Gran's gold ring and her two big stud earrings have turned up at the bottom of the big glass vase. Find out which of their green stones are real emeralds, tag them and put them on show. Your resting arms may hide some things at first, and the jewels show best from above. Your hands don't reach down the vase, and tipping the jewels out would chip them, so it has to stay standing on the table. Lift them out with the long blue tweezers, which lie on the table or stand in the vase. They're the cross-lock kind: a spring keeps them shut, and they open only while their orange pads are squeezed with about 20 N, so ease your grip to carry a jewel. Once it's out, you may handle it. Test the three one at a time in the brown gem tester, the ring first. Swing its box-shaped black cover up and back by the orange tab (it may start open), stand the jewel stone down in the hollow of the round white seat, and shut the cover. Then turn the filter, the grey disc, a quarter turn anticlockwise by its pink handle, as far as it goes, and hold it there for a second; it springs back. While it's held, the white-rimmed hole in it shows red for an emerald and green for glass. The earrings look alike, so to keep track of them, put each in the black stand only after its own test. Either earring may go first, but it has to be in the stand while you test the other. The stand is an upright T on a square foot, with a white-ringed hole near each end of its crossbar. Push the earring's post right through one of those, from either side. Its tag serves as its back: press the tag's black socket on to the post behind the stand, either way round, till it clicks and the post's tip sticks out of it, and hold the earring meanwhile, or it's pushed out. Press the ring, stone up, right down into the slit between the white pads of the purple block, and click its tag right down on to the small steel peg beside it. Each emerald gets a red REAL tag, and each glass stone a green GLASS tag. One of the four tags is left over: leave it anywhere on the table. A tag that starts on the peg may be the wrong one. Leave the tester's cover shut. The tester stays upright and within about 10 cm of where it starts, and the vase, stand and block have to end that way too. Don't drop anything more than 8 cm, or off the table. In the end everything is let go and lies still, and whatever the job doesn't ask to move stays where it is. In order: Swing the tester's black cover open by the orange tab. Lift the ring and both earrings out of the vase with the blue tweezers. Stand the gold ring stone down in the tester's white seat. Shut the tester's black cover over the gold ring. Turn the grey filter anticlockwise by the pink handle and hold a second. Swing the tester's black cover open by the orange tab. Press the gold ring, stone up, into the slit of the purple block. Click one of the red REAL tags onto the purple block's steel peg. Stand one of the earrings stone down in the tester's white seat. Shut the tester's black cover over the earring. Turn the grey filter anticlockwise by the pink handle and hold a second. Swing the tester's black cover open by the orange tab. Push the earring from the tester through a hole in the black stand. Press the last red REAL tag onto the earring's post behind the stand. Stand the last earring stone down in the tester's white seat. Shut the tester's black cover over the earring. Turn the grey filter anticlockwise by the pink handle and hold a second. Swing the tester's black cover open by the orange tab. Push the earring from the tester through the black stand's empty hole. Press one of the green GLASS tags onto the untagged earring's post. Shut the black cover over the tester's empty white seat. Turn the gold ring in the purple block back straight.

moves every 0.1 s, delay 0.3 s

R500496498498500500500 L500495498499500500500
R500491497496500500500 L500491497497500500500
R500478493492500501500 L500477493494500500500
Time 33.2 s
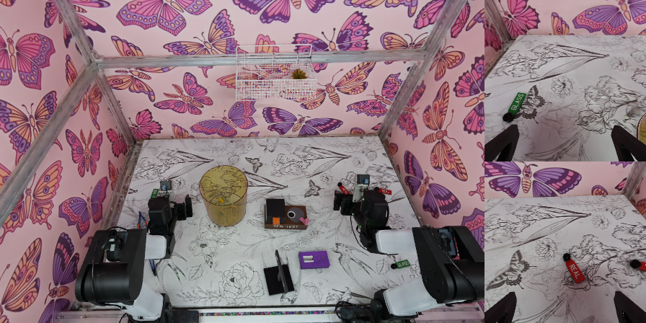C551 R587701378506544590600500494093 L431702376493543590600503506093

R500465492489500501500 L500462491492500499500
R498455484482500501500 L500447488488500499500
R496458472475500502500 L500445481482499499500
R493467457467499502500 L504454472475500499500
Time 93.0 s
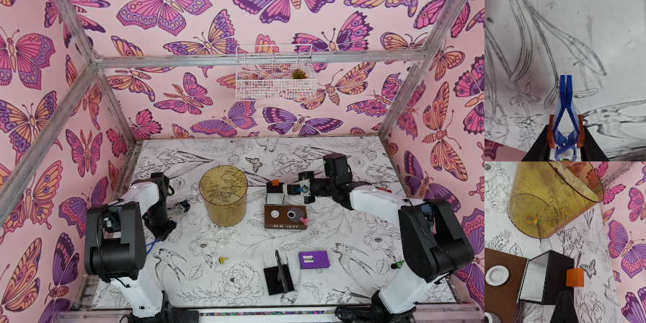C551 R527688375419547534497439579000 L422715343485598486571501430028

L502507488495500501500
L502506489495500501500
L502505489495500501500
L503504489495500500500
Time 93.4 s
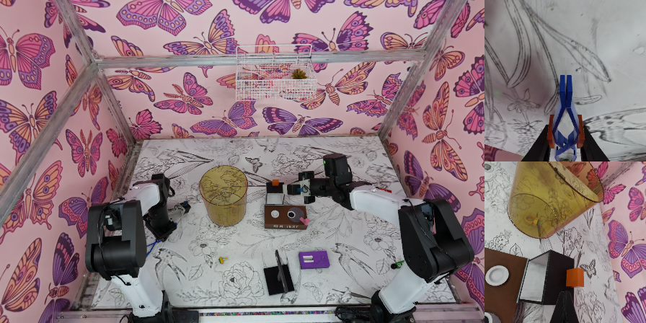C551 R527688375419547534497439579000 L422718343485598487571501430028

L503503489495500500500
L503503489495500500500
L503503489495500500500
L502501491496499500500
L501500493497499500500
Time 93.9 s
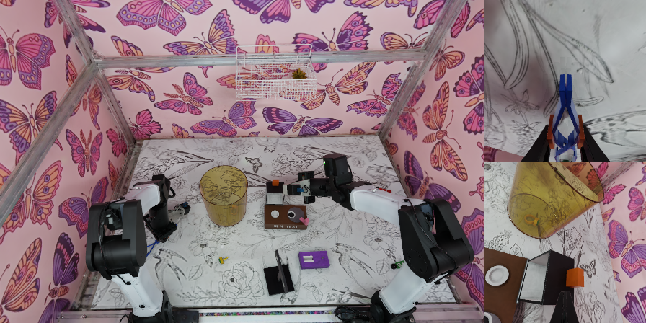C551 R527688375419547534497439579000 L421718343484598486571502430028

L500499495
L500499497
hold
hold
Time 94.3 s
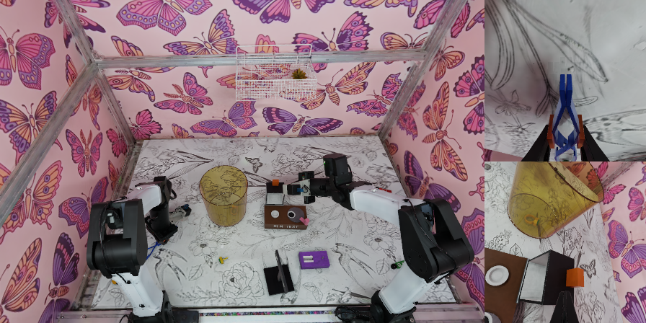C551 R527688375419547534497439579000 L422719341484597483572500430028

hold
hold
hold
L500500501500500500490
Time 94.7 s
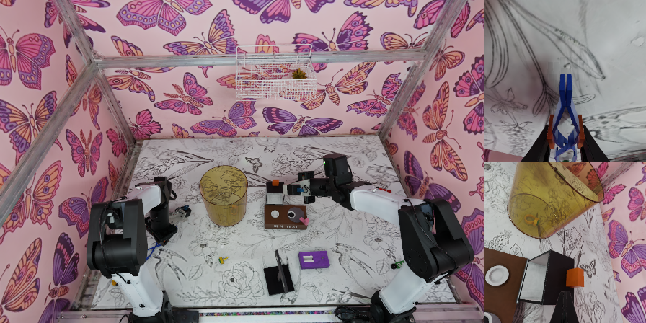C551 R527688375419547534497439579000 L422719340484597482572499430028

hold
hold
L500500501501500500484
L500499501501500500491
L500498501501500500484
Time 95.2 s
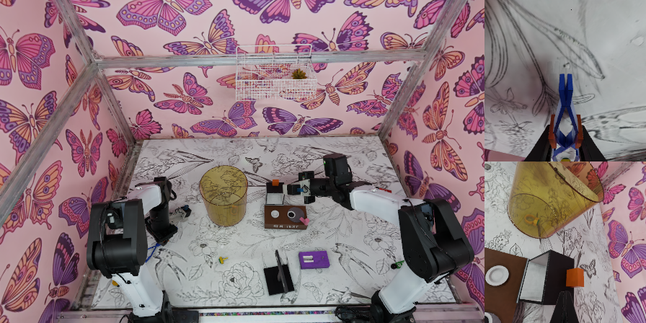C551 R527688375419547534497439579000 L422719340484597482572499430025

L500492501501500500491
L500486501501500500491
L502473501503500499491
L504461504506500498490
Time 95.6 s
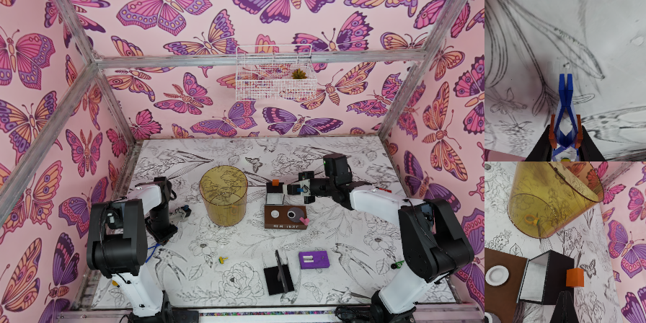C551 R527688375419547534497439579000 L422719340484597481572498430024

L509446507512499496490
L513439506515498493490
L520436504518497490490
L524435502519497487490
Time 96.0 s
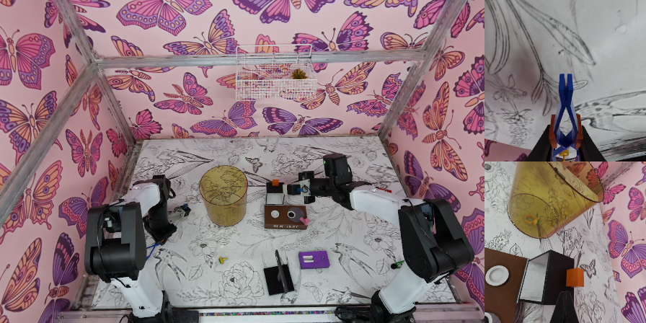C551 R527688375419547534497439579000 L422713339485597482572499430024

L527434502521497486490
L529433503522497485490
L530433503523497484490
L530433504524496484490
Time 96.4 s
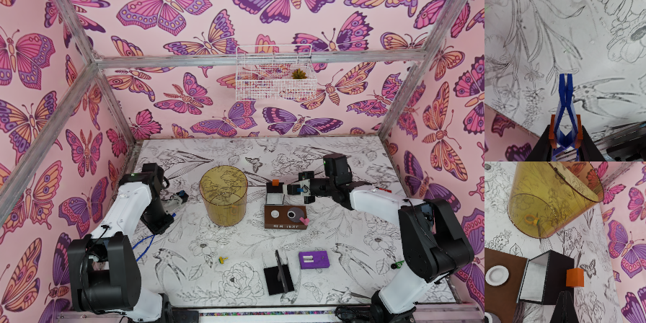C551 R527688375419547534497439579000 L428692341493600503574507433024

L530432504525496483490
L530431505525496483490
L529429506526496483490
L529428507526497483490
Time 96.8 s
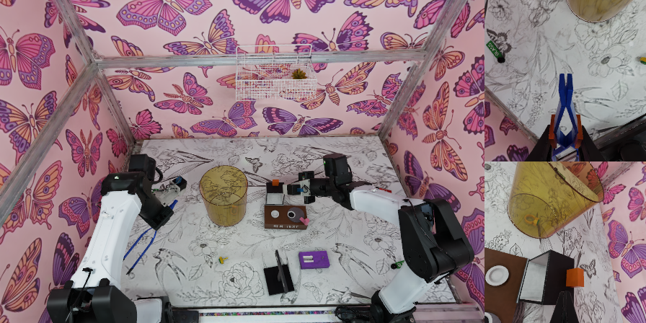C551 R527688375419547534497439579000 L434675340504598522577511437024

L529428507527497483490
L529426507527496483490
L529425507528496483490
L528421509530496483490
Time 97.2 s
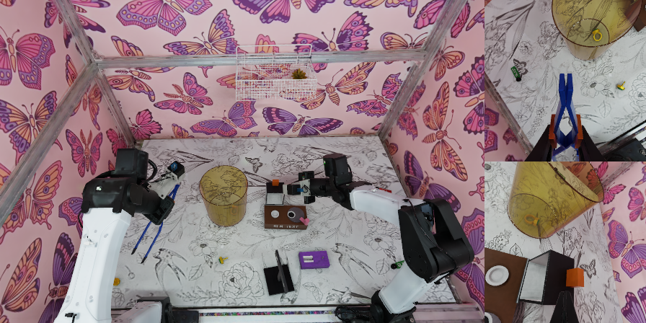C551 R527688375419547534497439579000 L442656341515589543581514443024

L526419510531495483490
L524416511532494483490
L522421516531492483490
L521426521530491483490
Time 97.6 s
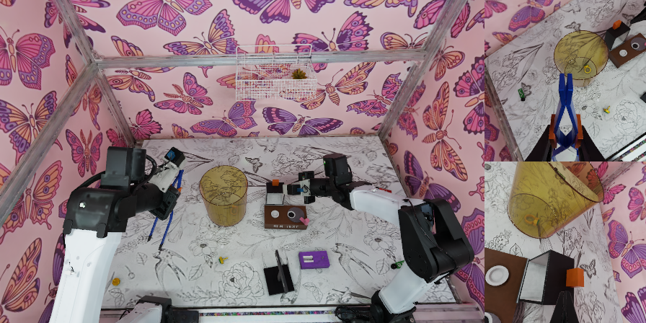C551 R527688375419547534497439579000 L451639340526575561584514447024

L522442531527489483490
L524452539525487483490
L515463535520488486490
L514475538517488487490
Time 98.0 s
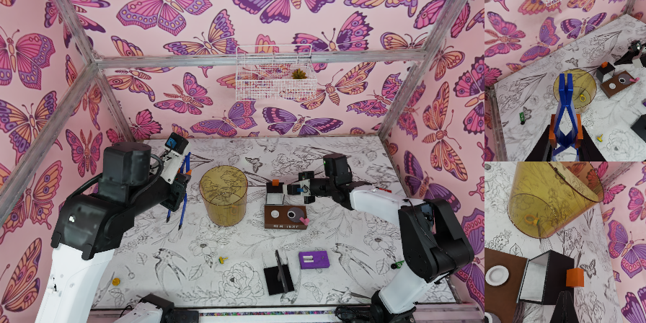C551 R527688375419547534497439579000 L460623342532558575586514452024

L514481540515489487490
L518485542516490487490
L521487544515490487490
L522488543516490487490
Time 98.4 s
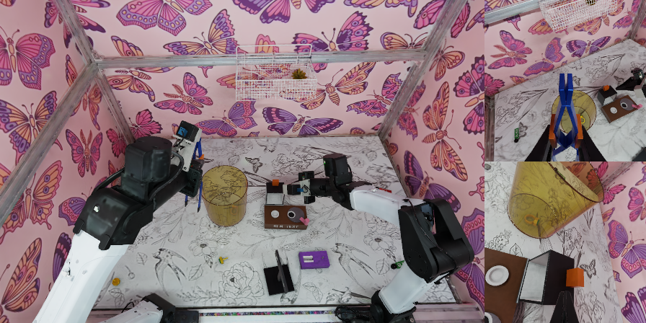C551 R527688375419547534497439579000 L467621351530548582591512460024

L521486542516491486490
L519491537516492486490
L517495533516492487490
L516496527515493488490
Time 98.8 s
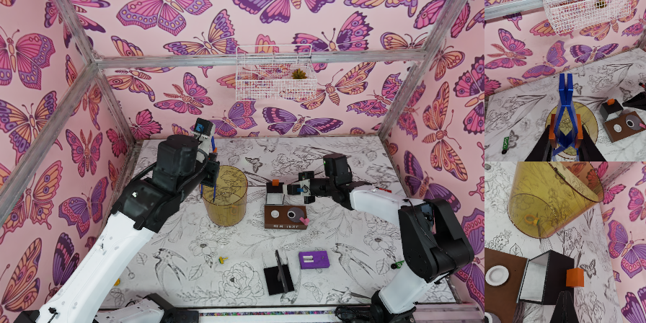C551 R527688375419547534497439579000 L475629364525544586594508468024

L514499521514495489490
L511502516514496490490
L510507512513496490490
L509509509513497491490
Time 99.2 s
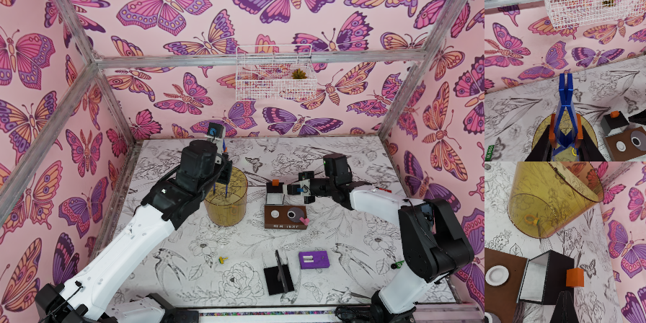C551 R527688375419547534497439579000 L479638370523541588596505473024

L509509508513497491490
L508509508513498491490
L508507508513498492490
L507503509513498492490
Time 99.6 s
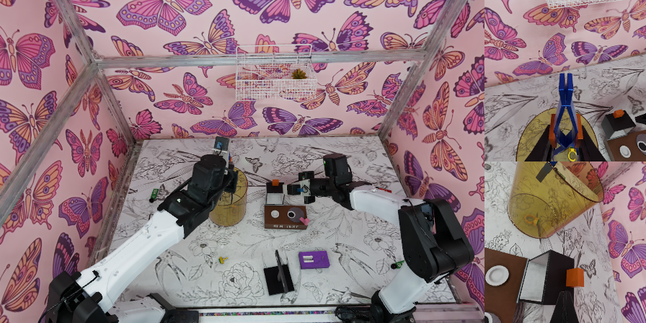C551 R527688375419547534497439579000 L482651372521540589597504475024

L506497509512498492490
L505490508512498491490
L504487508512498491490
L504486507511499492490
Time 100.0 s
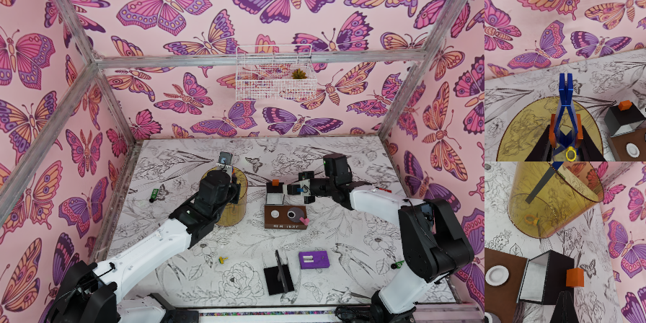C551 R527688375419547534497439579000 L483664371521540589597505475024

L504487507511499493490
L504486507510499493490
L503486506510499494490
L503483506509499494490
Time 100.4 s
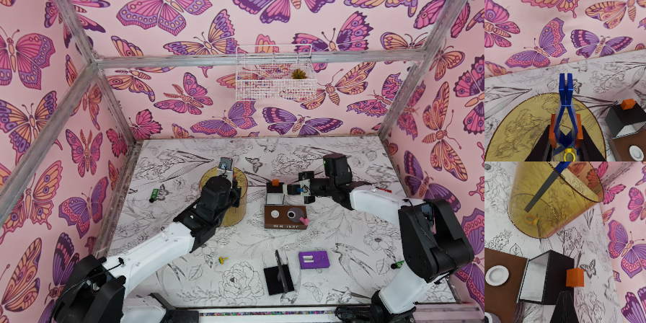C551 R527688375419547534497439579000 L484668372521538590597503476024

L503484506509499494490
L503485506509499494490
L503486505509499494490
L502484505508499495490
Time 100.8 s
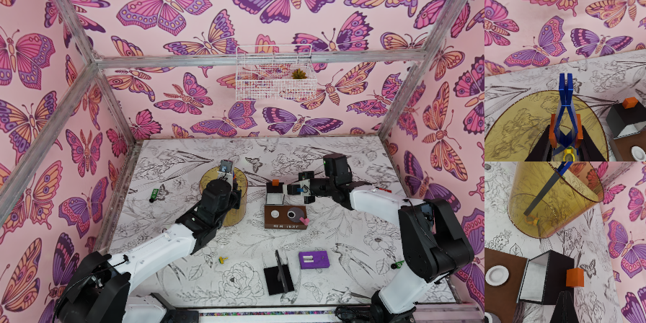C551 R527688375419547534497439579000 L484671372521537591597503476024

L502480505509499495490
L502478506509499494490
L502479505509499494490
L502480505508499495490
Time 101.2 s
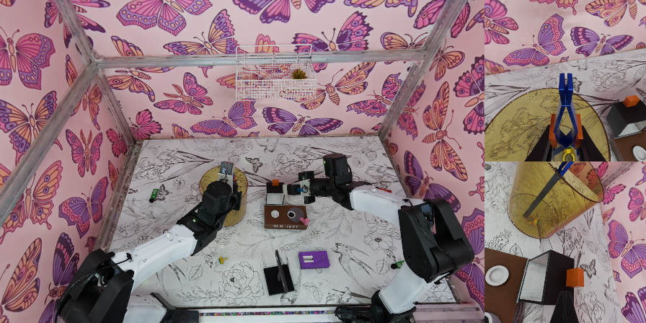C551 R527688375419547534497439579000 L484672372521536591597503476024

L502482504507499495490
L502485504506499496490
L502488503504500497490
L501492501503500498490
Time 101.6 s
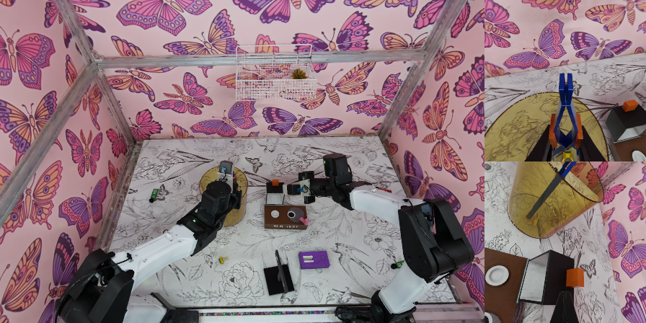C551 R527688375419547534497439579000 L484671373522533592597502476024

L501496501
L500497500
hold
hold
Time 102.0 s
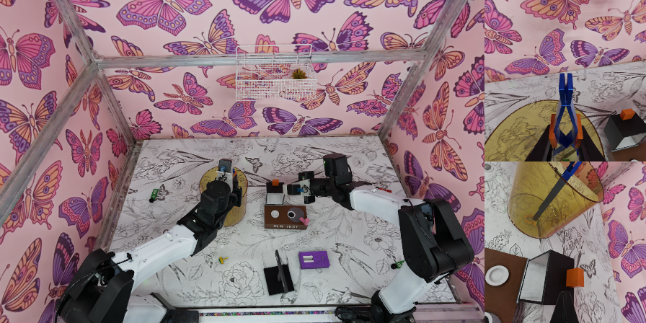C551 R527688375419547534497439579000 L485667374522528593597500477024

hold
L500501500500503501490
L500503500500506501490
L501507501501513501490
L501510502501519501490
L502510502502519500490
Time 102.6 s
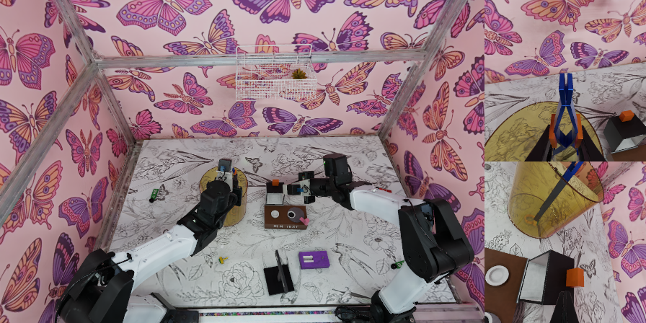C551 R527688375419547534497439579000 L485667374523528593597500476024

L507507500502518500490
L511505498502515500490
L509508498502510500490
L505511499501506501490
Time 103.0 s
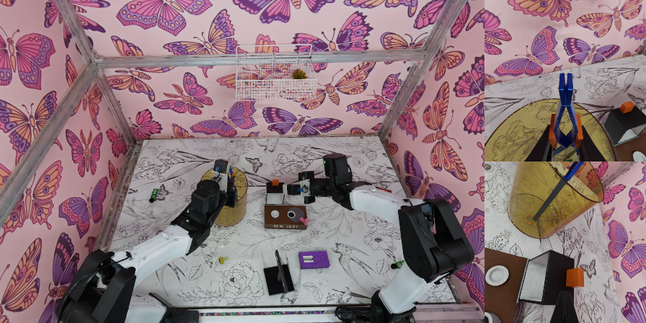C551 R527688375419547534497439579000 L483671375535528589593500464024

L502512500500504501490
L501510501
L500508501
L499507501
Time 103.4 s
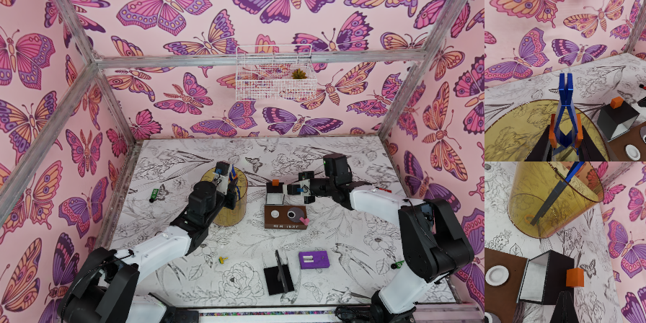C551 R527688375419547534497439579000 L485672374541527587590500457024

L499506501
L499505501
L498506501
L498506501
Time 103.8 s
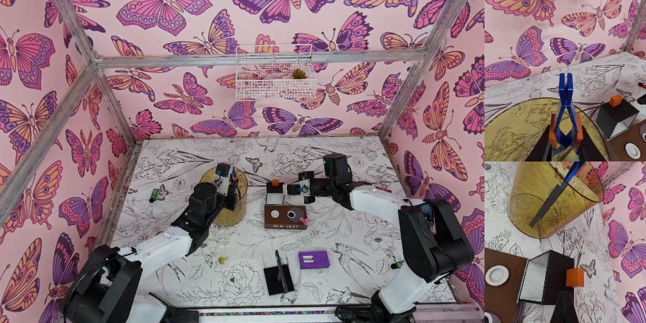C551 R527688375419547534497439579000 L486673374542527587590500456024

L499506501
L500503500
hold
hold
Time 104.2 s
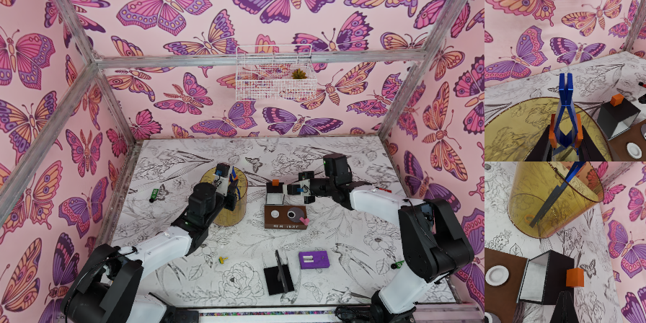C551 R527688375419547534497439579000 L485674374542527586590500456024

hold
L499500500500500500509
hold
hold
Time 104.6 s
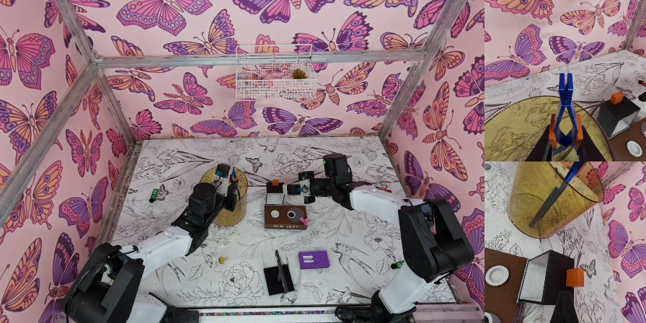C551 R527688375419547534497439579000 L486675374543527586589500455024

L500499500500500500509
hold
hold
hold
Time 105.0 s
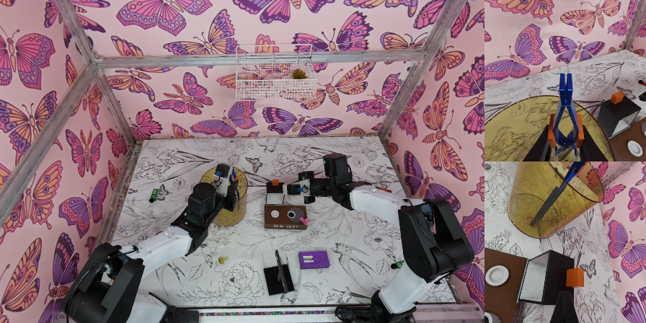C551 R527688375419547534497439579000 L485675374543527586589500455027

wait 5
R497499496500501501540 L500498500
R495499493500503502540 L500496500
R488496486499507505529 L500489500
R482490480499510508505 L500482500
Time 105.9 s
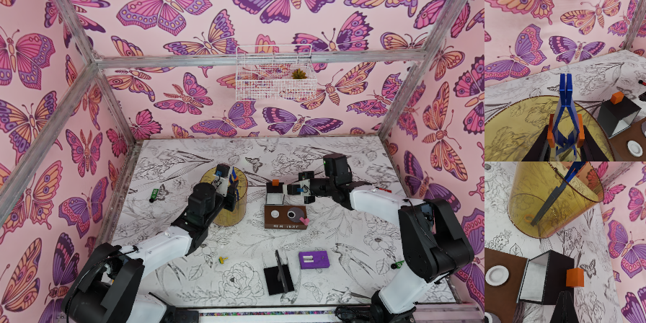C551 R527688375419547534497439579007 L485675374543527586589500455028

R475482476500514511500 L500470500
R473476478500518513500 L500458501
R479477486500518512500 L500459501
R480476489500519513500 L499458500
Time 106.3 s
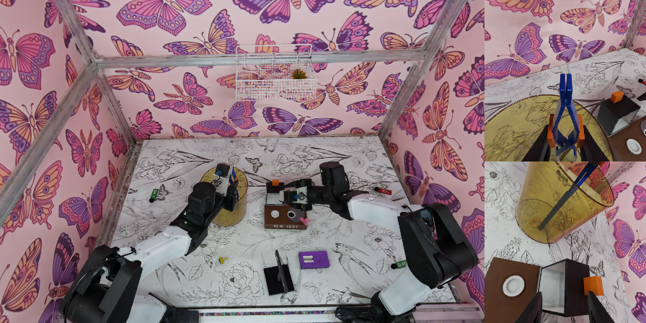C551 R523690369419547536502442581043 L485674374543529585589500455028

R481477489500521514500 L497460499
R481479486500520514500 L497460499
R481478484500520514500 L495455499
R484476488500522515500 L494454498
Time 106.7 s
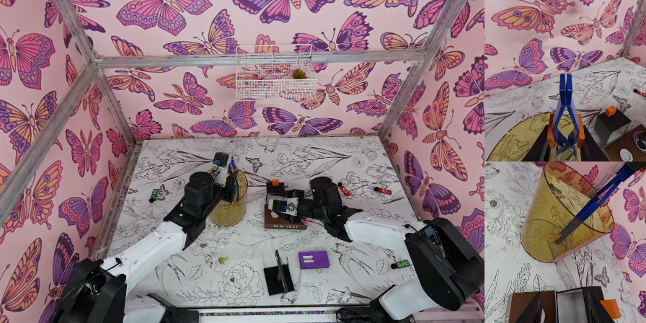C551 R514687359420541544516444581043 L485661374543527586589500455028

R484476487499522515500 L493454498
R492479495500519513500 L494468497
R492481495500520513500 L494468496
R490483490500520514500 L493467496497499501500
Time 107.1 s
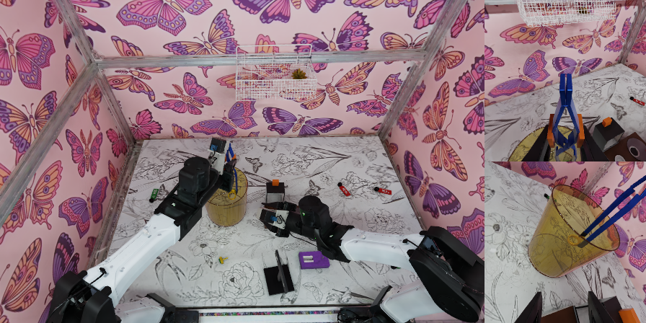C551 R505685350423536553530448580043 L484647375543526586590500455028

R486485485499520515500 L492460497
R483490481498521516500 L489459497496497500500
R484495483497524516500 L487471496492496500500
R487494488498523515500 L489484497490496500500
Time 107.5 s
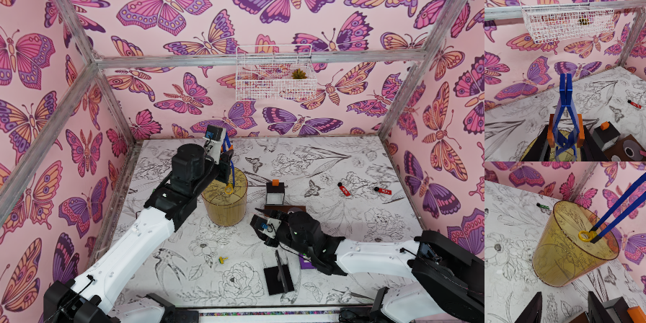C551 R497681342427529562545453575043 L482634375542527587590500456028

R485489489498524517500 L488497497486493500500
R483484488499526520500 L486505497483491500500
R483485488499524519500 L485507497483490500500
R483489484498523519500 L483507496482489499500
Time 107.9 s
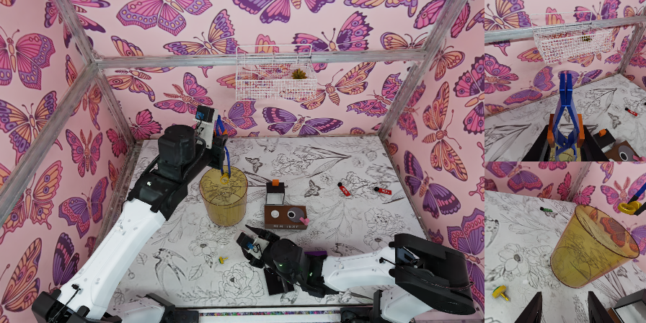C551 R491686333434528569556457571043 L479623374541528587591498458028

R485492484498525519500 L480508494481487499500
R487492486498523518500 L481509495482487499500
R484496482497523518500 L479512493480486499500
R485499483497524517500 L477514492478485500500
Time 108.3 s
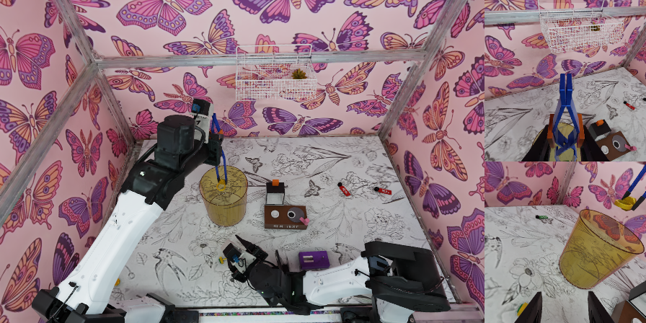C551 R482685325445521581573467559043 L476623373534542584594492466028

R490500489498520513500 L481513494482487500500
R493504494498518510500 L480521492481486500500
R496505501498517508500 L478530490478485500500
R493504507499514507500 L476539490477484500500
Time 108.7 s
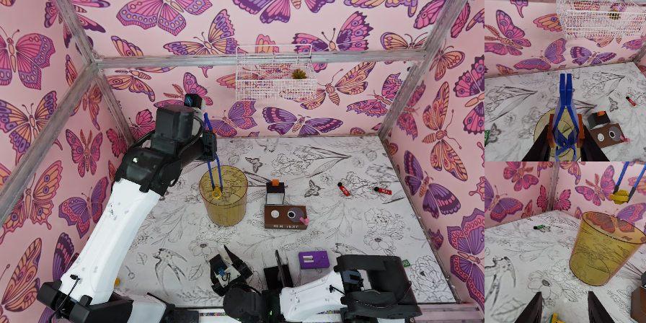C551 R473685318453516587585479549043 L471623372526554580596486477028

R496505512500511505500 L475545491477483500500
R501505512501508502500 L480541490481486500500
R502503511501507502500 L481544491481487500500
R502500512501506502500 L482548492481487500500
